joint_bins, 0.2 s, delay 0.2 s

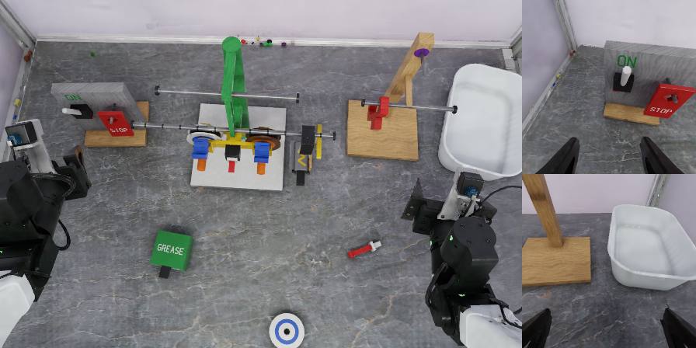R joints 3 86 20 44 15 1, 374 -328 98, 90 -21 -38, -19 -98 8, 92. L joints 6 78 39 10 -4 -4, 400 363 154, 85 17 -49, 20 -98 1, 57. Camera 142 2 817, 33 1 -94, 3 -100 0

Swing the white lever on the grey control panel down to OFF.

128 128 128 128 128 128 255 128 146 173 77 131 133 156
